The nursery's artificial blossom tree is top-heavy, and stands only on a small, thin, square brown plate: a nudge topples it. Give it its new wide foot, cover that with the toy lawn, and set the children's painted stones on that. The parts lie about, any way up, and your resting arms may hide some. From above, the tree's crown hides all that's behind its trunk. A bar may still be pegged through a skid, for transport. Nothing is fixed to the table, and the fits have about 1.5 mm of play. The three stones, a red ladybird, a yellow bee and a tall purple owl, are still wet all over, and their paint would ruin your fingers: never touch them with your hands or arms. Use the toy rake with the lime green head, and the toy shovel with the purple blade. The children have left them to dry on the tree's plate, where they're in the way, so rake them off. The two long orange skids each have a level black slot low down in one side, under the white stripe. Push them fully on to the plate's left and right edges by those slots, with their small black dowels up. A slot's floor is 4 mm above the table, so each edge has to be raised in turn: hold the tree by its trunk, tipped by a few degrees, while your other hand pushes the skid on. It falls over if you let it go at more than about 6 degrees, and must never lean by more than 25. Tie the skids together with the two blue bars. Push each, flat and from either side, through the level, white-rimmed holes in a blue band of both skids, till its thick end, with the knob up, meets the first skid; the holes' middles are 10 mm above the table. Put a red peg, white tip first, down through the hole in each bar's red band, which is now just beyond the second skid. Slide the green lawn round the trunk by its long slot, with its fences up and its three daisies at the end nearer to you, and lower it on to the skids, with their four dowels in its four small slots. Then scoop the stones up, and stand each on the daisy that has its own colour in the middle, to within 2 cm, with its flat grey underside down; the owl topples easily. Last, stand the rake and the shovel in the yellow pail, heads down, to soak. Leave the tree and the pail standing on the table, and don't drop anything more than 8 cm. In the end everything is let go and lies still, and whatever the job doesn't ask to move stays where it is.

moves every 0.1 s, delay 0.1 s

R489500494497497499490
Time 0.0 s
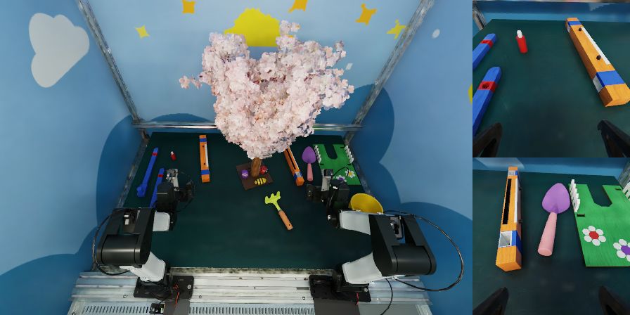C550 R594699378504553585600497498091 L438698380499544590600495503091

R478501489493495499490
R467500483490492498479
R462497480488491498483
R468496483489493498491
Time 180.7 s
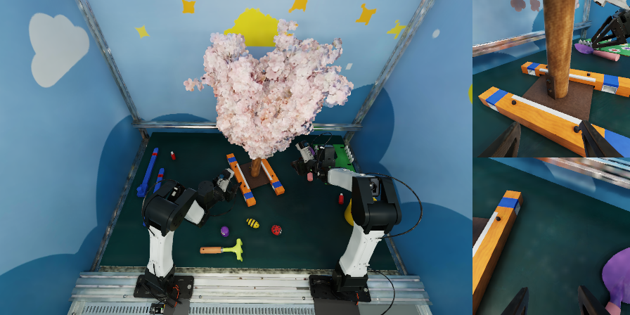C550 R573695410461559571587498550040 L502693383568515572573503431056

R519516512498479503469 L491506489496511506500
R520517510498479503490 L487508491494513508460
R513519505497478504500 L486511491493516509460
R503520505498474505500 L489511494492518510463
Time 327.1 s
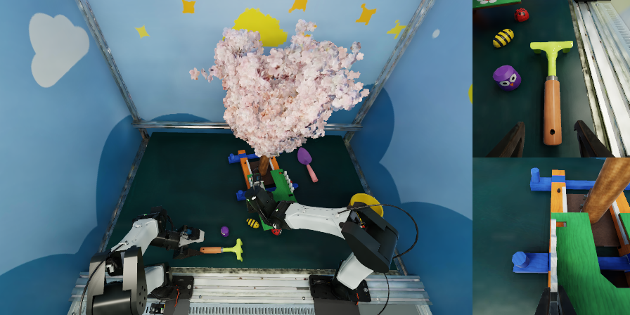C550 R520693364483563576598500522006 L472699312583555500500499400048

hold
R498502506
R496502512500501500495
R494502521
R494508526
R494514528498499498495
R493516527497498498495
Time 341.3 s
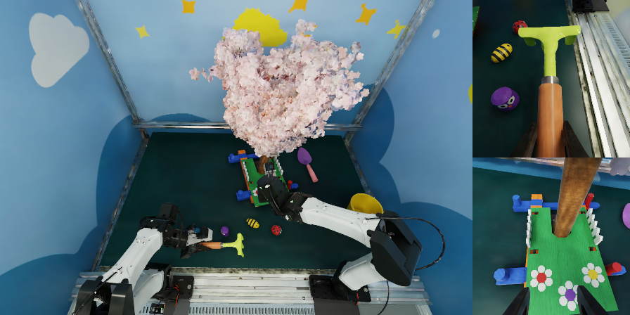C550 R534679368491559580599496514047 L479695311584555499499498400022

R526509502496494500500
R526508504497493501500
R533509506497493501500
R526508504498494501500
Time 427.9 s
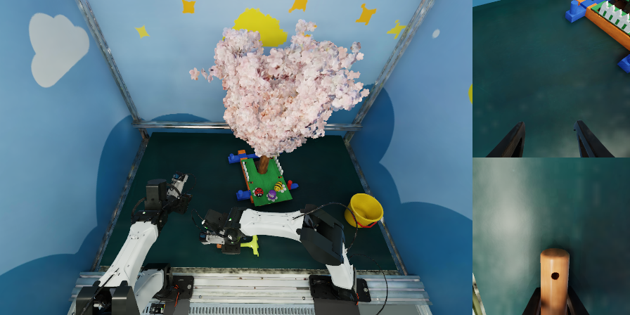C550 R494711316489599502502498600022 L451684358528564571593500464047

R519459507504507504490
R534448514508512508490
R543447517510515510490
R541452522512516511490
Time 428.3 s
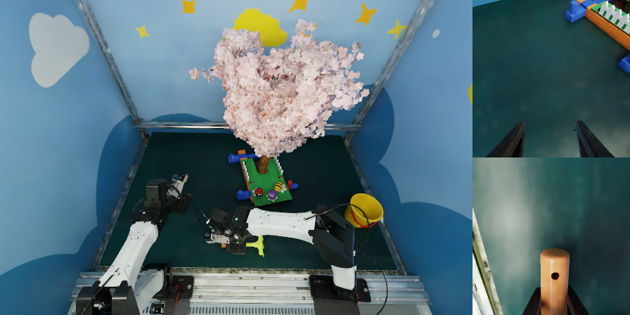C550 R501704315489599505506496600022 L451684358528564571593500464047

R537463524512517510490
R525477518509512507490
R524477518509512508490
R525474520510513510490
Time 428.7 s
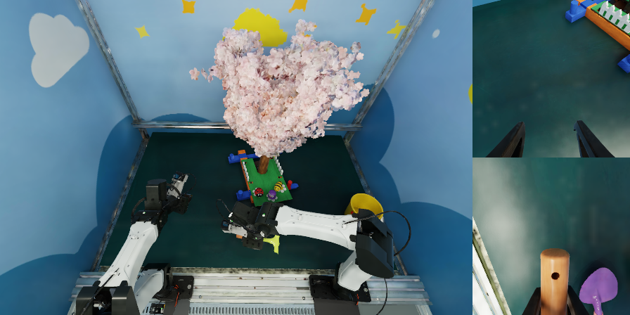C550 R513695319485598515520488597022 L451684358528564571593500464047

R534469522511515511490
R524471519510512510490
R523472519510512510490
R527475519510513509490
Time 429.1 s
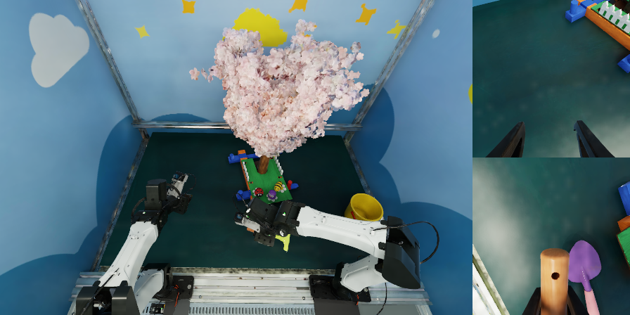C550 R523690323481595524532483593022 L451684358528564571593500464047

R536474521511515509490
R526475518510512508490
R526475517510512508490
R530477517510513508490
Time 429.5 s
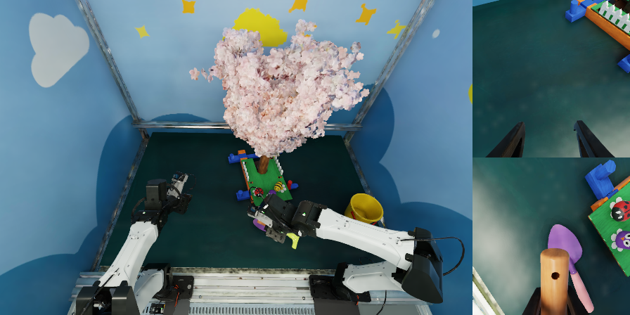C550 R532685326479592533543479588022 L451684358528564571593500464047

R539476519511515508490
R542472520513516510490
R542472520513516509490
R542476519512515508490
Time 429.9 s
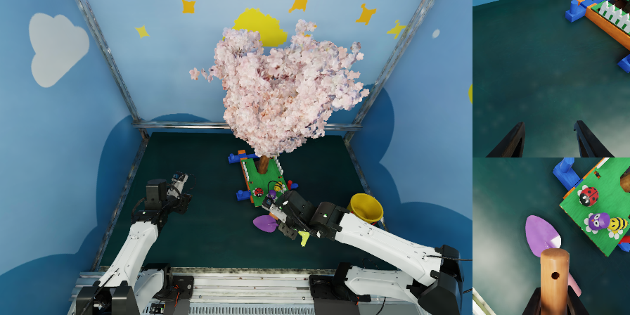C550 R543679330478587543557475579022 L451684358528564571593500464047

R541477519512515508490
R542477518512514508490
R541477517513513507490
R539476517513512507490
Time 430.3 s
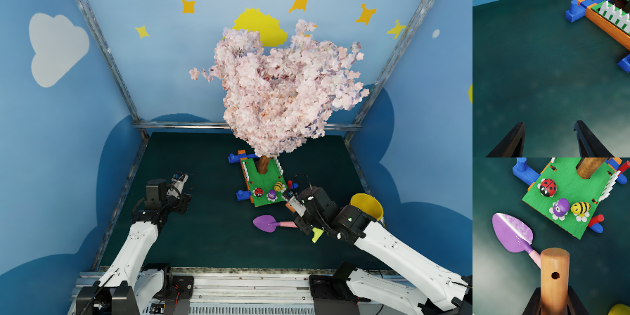C550 R557674335481581555572474564022 L451684358528564571593500464047

R537476516513511508490
R536476516513510508490
R535475517514510508490
R534473518515509508490
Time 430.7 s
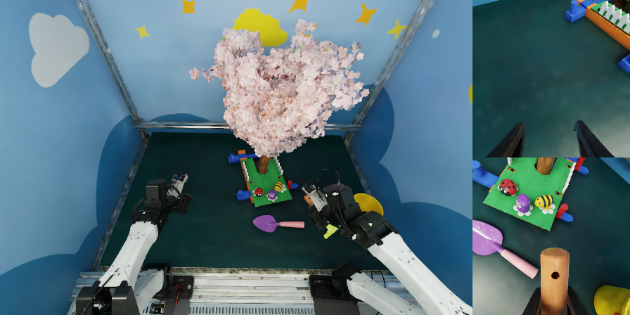C550 R572670339488576564583473548022 L451684358528564571593500464047

R532473518516508508490
R532473518517508508490
R532472518517507507490
R531471519517507507490
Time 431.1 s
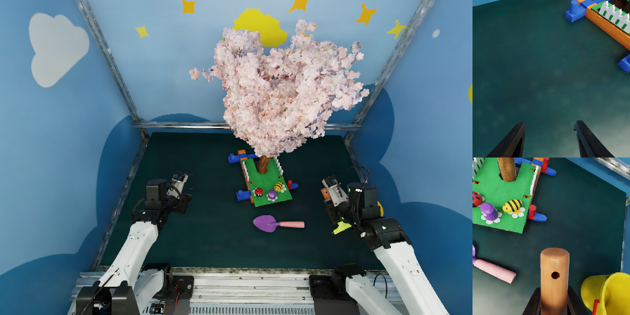C550 R586667343494570572592476531022 L451684358528564571593500464047

R531470520518507506490
R532470520519507506490
R532471520518507505490
R534471520518507504490
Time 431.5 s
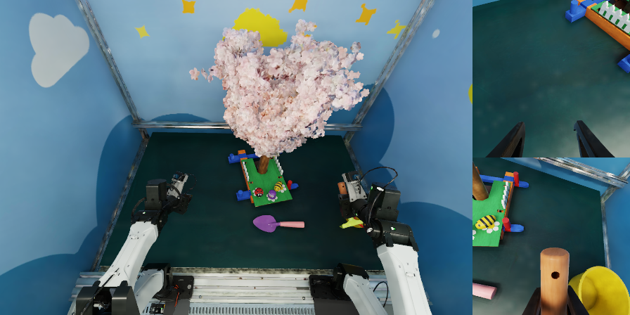C550 R598662346501562579597481514022 L451684358528564571593500464047

R534471521519508504490
R534471520519508503490
R535470520519509503490
R538469521519510503490
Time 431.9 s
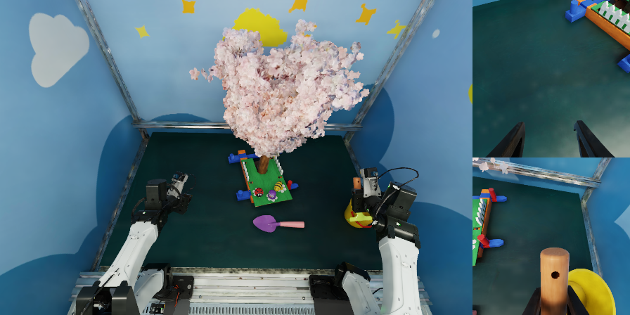C550 R610660350508555583599486499022 L451684358528564571593500464047

R538469520519510503490
R537469518519510503490
R533468516518509502490
R529468514517508501490
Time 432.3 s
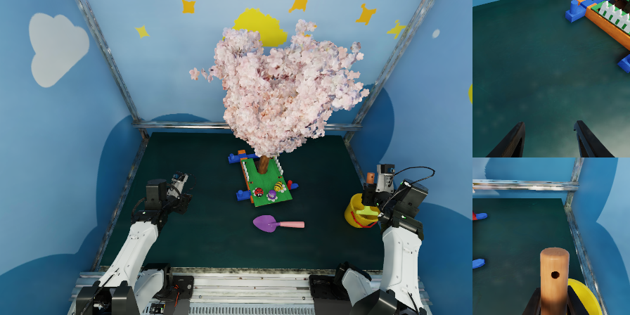C550 R623659355516550585599494485022 L451684358528564571593500464047

R525468512516507499490
R520469510515506498490
R516473508514504497490
R513478506512503496490
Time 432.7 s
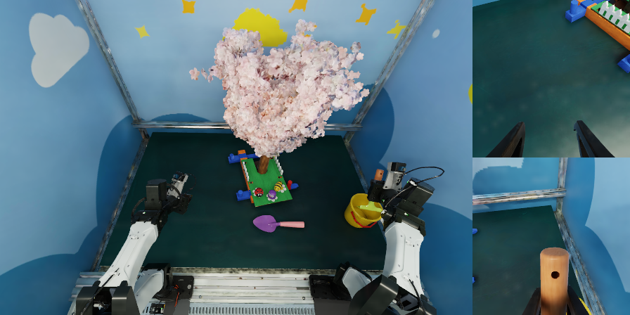C550 R629658358521545587597499477022 L451684358528564571593500464047

R511483504511503496490
R510487503510502497490
R510487503509502496490
R510486504509502496490
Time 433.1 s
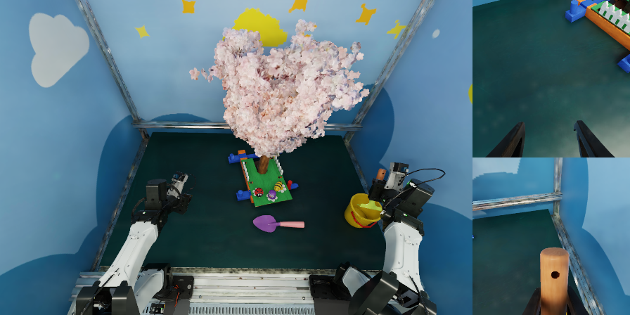C550 R632659359523542588597501475022 L451684358528564571593500464047

R509485504509502496490
R507483502509501496490
R506481502508501495490
R506480501508501495490
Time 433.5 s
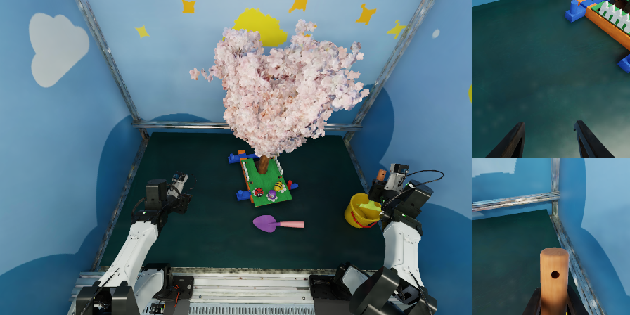C550 R633661359523542588596502473022 L451684358528564571593500464047

R505480501508501495490
R505480501508501495490
R504481501507501495490
R504483500506500496490
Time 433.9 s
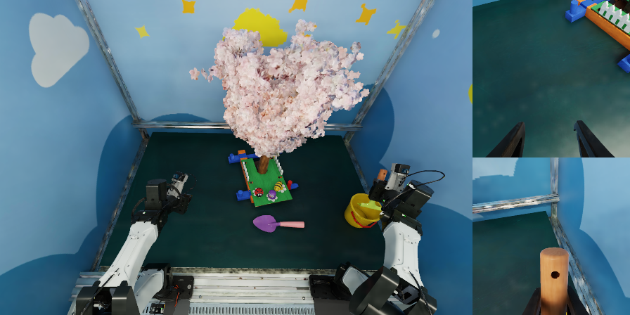C550 R633660360524540589596502473022 L451684358528564571593500464047

R502486500505500497490
R501490500504500498490
R499494501
R498498500
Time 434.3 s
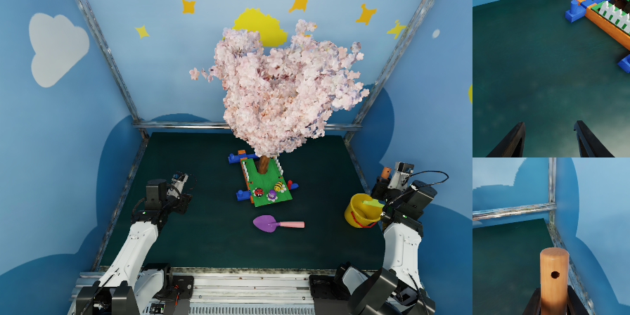C550 R635656360526534590596500472022 L451684358528564571593500464047

hold
R498502500
R499503500
R499503500
R500503499
R500502500
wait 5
R501513499496499501490
R501525499492498503490
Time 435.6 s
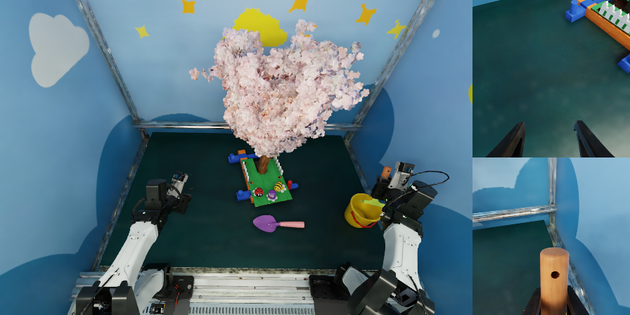C550 R634655360526534591596500472022 L451684358528564571593500464047

R501538499491498504490
R501546498491498503490
R501546498494498501490
R502537500498498498490
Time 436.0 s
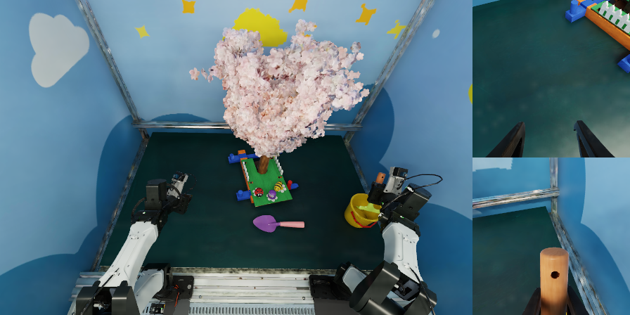C550 R634667359522543587596504473022 L451684358528564571593500464047

R503518502501499496490
R503514503502499496490
R502513503502499496490
R502514503502499497490
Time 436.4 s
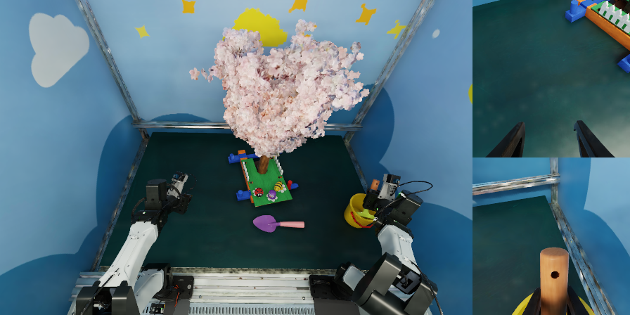C550 R634676358522545586596504473022 L451684358528564571593500464047

R502513503502499497490
R502510503502499497490
R502509503502499497490
R501506502501499497490
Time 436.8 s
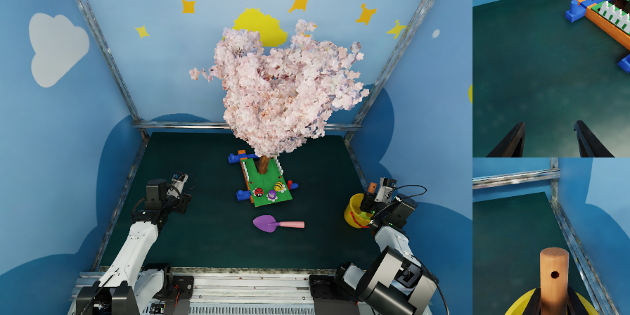C550 R634681358522545587596503473022 L451684358528564571593500464047

R501505502501499497490
R501506502501499498490
R502508502
R501508502
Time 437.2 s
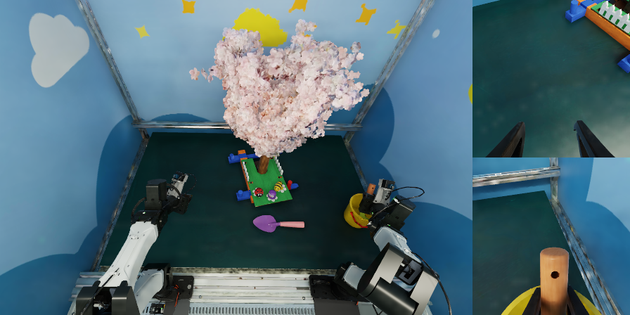C550 R634684359522544587596503473022 L451684358528564571593500464047

R501505502
R501502501
R501501501501499498522
R501500501501499498522
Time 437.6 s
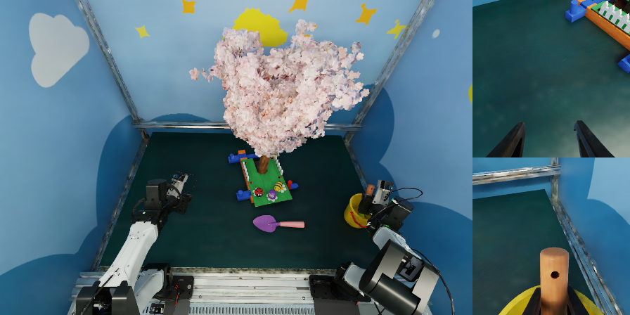C550 R634685359522544587596503474023 L451684358528564571593500464047

R501500501501499498519
hold
R501502500
R501502500
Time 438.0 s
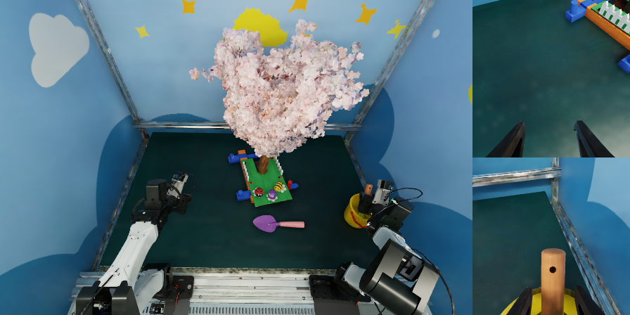C550 R634685359522543588597503474042 L451684358528564571593500464047

hold
hold
hold
hold
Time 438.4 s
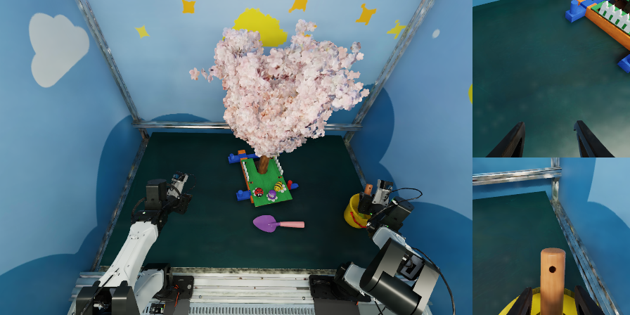C550 R635685359522543588597502475042 L451684358528564571593500464047

R497491490
R495481480
R491470467
R486466461
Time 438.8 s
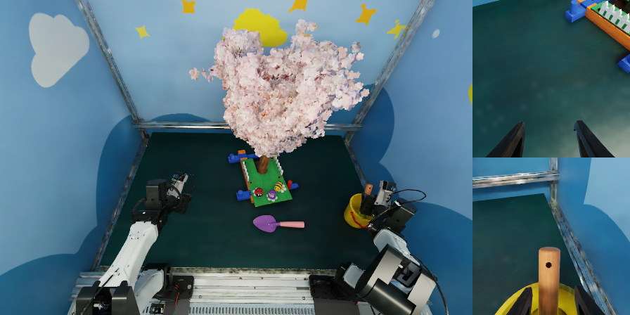C550 R635681356524541588596501474042 L451684358528564571593500464047

R478474464492502508500
R470481470488504514500
R466496480484508520500
R466510484481512524500
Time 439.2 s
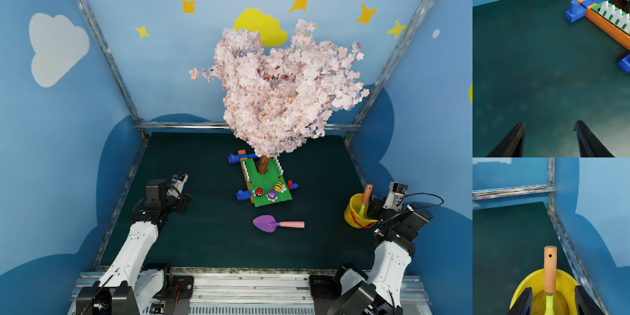C550 R630668347525541588596501472042 L451684358528564571593500464047

R470518487480516525500
R475517486480519524500
R479514485481522522507
R481511485481523521507
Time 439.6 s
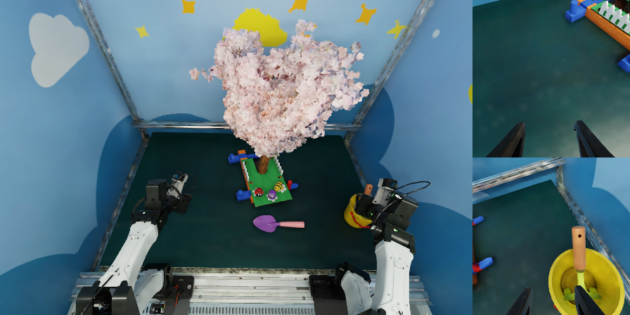C550 R617669346519559579593516466043 L451684358528564571593500464047

R482511485482523520500
R482510486482523519500
R481511486483523519500
R479510486483522518500
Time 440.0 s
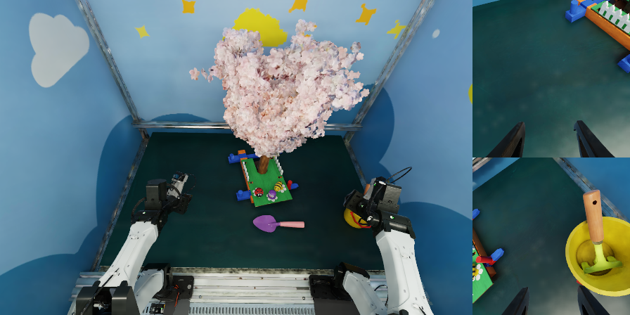C550 R609673345516575565582526450048 L451684358528564571593500464047

R479510486483522517500
R479510486483522517500
R479509486484522517500
R478509486484521516500
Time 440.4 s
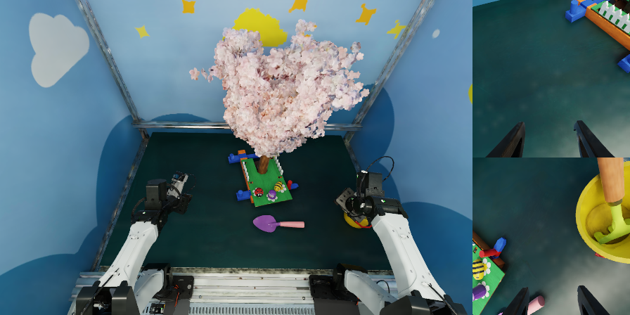C550 R600678345509587548568530433048 L451684358528564571593500464047

R476510487484520516500
R474509488484519517500
R473510488484519518500
R472510488484518518500
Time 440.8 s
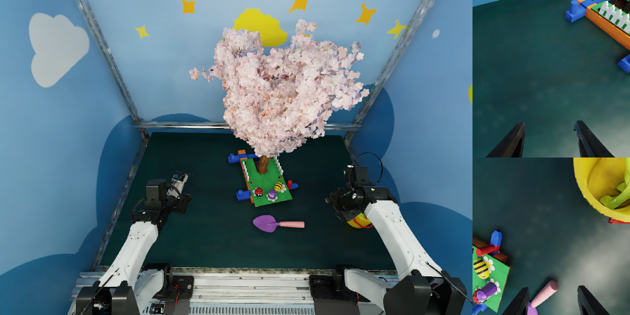C550 R593682343500594534551529419048 L451684358528564571593500464047

R471511488483518518500
R470511489483517518500
R470512490483517518500
R469512490483517518500
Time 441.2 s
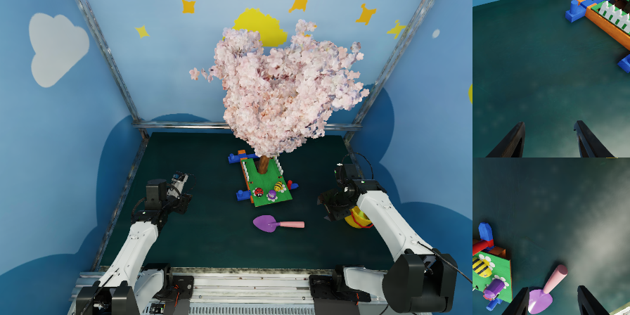C550 R584688342487597521533524409048 L451684358528564571593500464047

R469513490483516518500
R470514490484515517500
R477510491488512513500
R480510490488511511500
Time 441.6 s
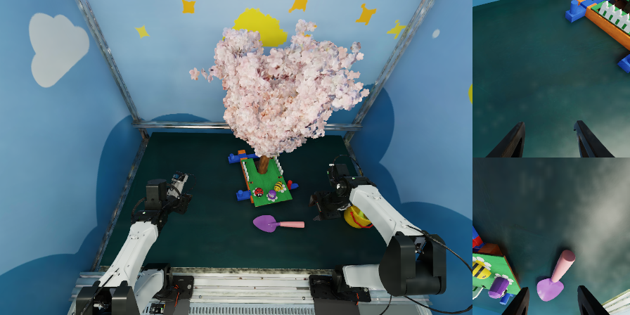C550 R576692342472595511517516403048 L451684358528564571593500464047

R482509490488509510500
R483510490488508509500
R485510489489507507500
R489506489491506505500
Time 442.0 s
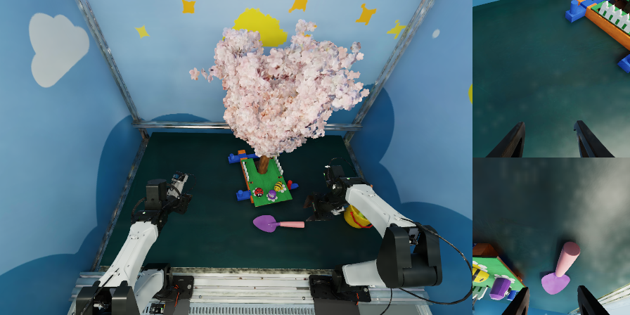C550 R571696342463593507507511401048 L451684358528564571593500464047

R490505490491505504500
R491506490491505504500
R491507489490505504500
R490507488490504504500
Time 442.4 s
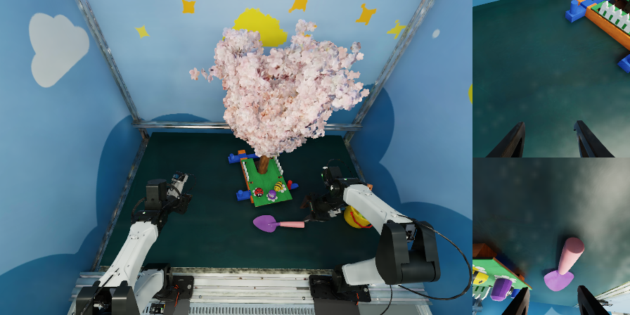C550 R569697343458591507502508400048 L451684358528564571593500464047

R492505488491504503500
R494504488492503502500
R496502488493502501500
R498502488493501500500
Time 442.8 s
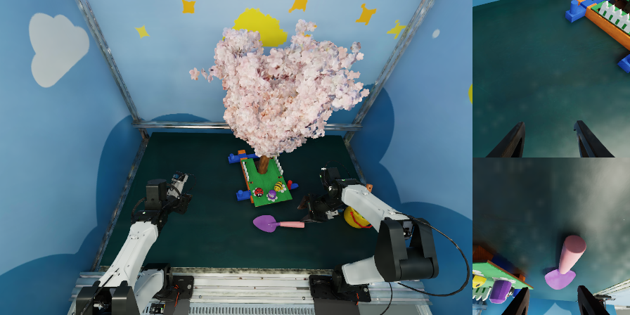C550 R567698343455589506499506400048 L451684358528564571593500464047

R498502488493501500500
R499502488493501499500
R499502488494501499500
R500501490495500499500
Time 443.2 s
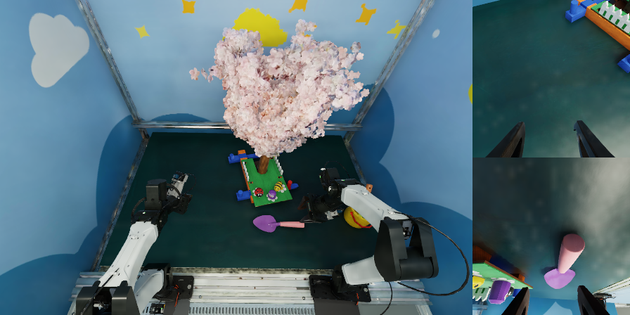C550 R566698342454589504499504400048 L451684358528564571593500464047

R501501493496500499500
R501500497
hold
hold
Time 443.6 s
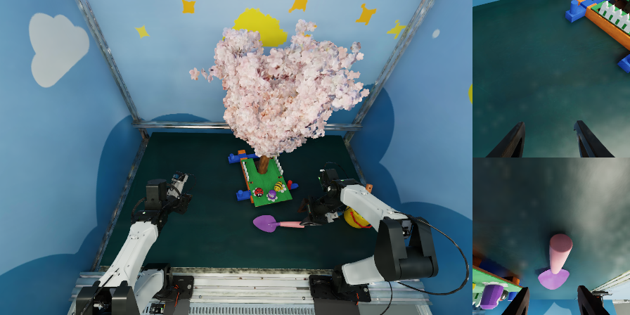C550 R566699339455589500498499400048 L451684358528564571593500464047

R500499503
R500499503
R500499503
R501499503
R501499503
R501499503
R501499503
hold
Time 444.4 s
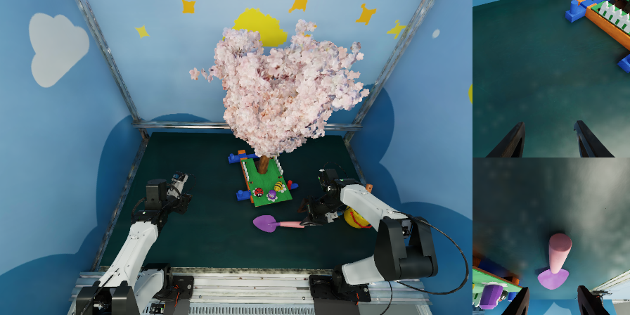C550 R566699339455589500499499400048 L451684358528564571593500464047

hold
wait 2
R501508498505501500500
R502516495509501501500
R502522493511501501500
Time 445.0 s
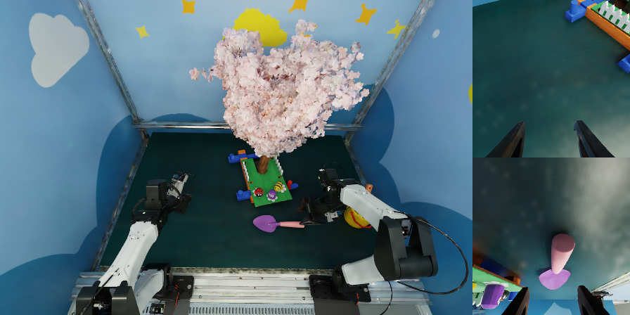C550 R566700339455589501499501400048 L451684358528564571593500464047

R500520497511501500500
R498515504511501500500
R499510506509502500500
R498508505507501501500
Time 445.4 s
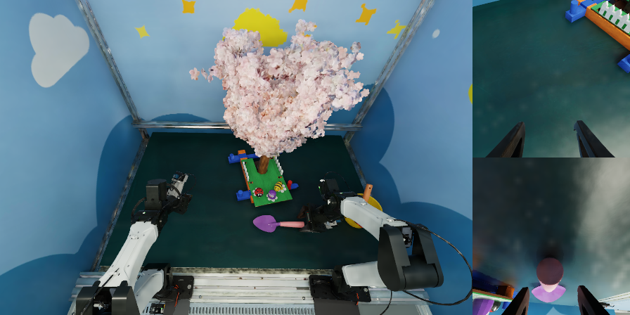C550 R566707336455589507498507400048 L451684358528564571593500464047

R497507504505501501500
R496508503504500501500
R495509501
R495511500
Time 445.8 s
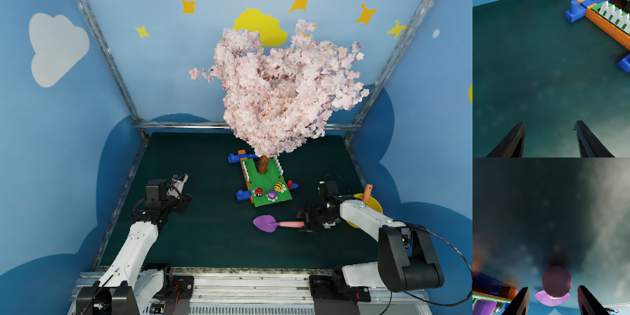C550 R566708338455588512497512401048 L451684358528564571593500464047

R496510498
R497508498
R499505498
R499505497
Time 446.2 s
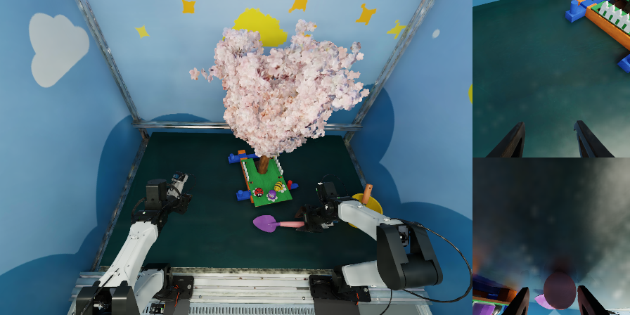C550 R565710338454588513497513401048 L451684358528564571593500464047

R499505496
R499505495
R500504496
R500502498500501499460
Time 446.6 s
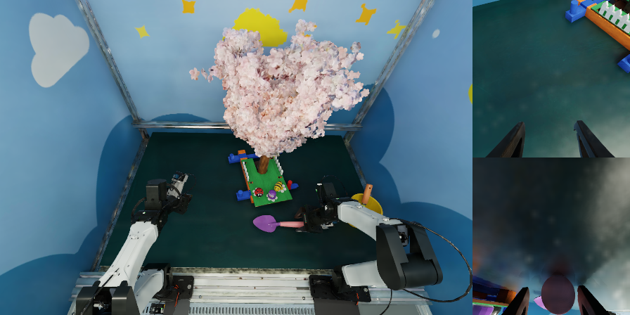C550 R565711338454588512497513401048 L451684358528564571593500464047

R500500500500500499460
R500500500500500500470
R501500500500500500478
R501500500500500500478
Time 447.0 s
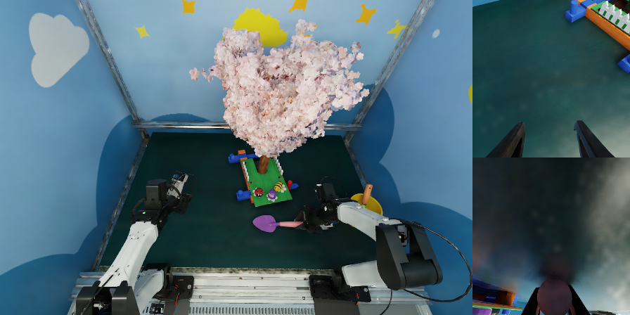C550 R564711338454588512497512401023 L451684358528564571593500464047

R501499500500500500478
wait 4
R501485500501499499490
R501470500
R509451502505496494490
R516440503508493490490
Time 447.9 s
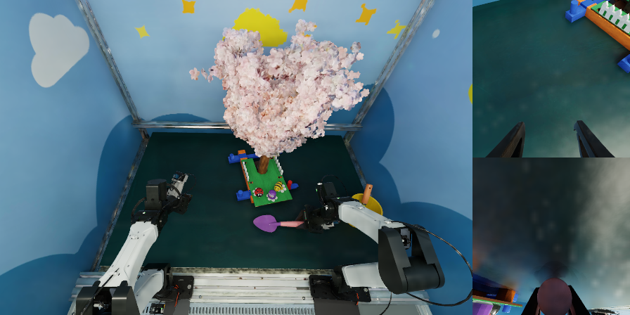C550 R565707337455589512497513401023 L451684358528564571593500464047

R525439499509489485490
R532443494508487481490
R535448491508486479490
R536449491508485477490
